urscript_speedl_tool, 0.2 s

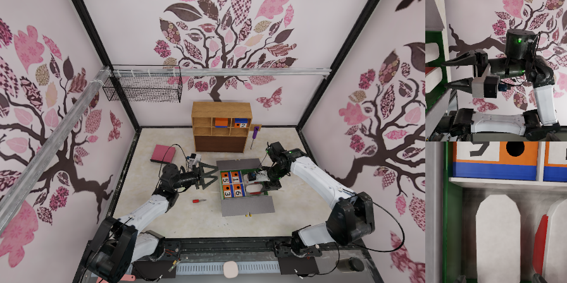R 236 754 355, -34 94 -4, -14 -1 99, 50. L 16 641 355, 97 0 23, 0 -100 -1, 75. Camera 890, 1 77 64, 100 -1 0

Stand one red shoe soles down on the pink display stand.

speedl(in_tool([-0.001, -0.021, 0.086, 0.07, 0.00, -0.01]), a=5) # right
rq_move(126) # right
speedl(in_tool([0.000, 0.000, 0.000, 0.00, 0.00, 0.00]), a=5) # left
rq_move(49) # left
